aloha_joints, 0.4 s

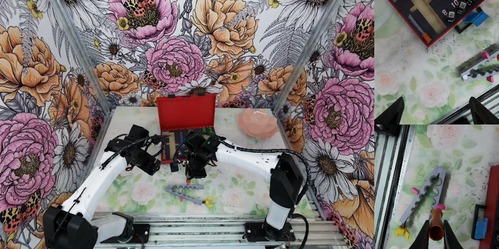R joints 52 105 86 -57 -20 -49, 201 38 134, -12 39 -91, 97 23 -3, 19. L joints -17 70 63 -64 7 15, 241 208 175, 27 -21 -94, -57 -82 2, 86. Camera -137 54 881, 65 -1 -76, -1 -100 1
[-0.292, 1.228, 1.098, -1.111, 0.126, 0.265, 0.94, 0.903, 1.825, 1.495, -0.994, -0.348, -0.857, 0.20]

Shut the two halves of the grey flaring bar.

[-0.256, 1.163, 0.902, -1.041, 0.473, 0.981, 1.00, 0.615, 1.680, 1.564, -1.127, -0.304, -0.727, 0.00]
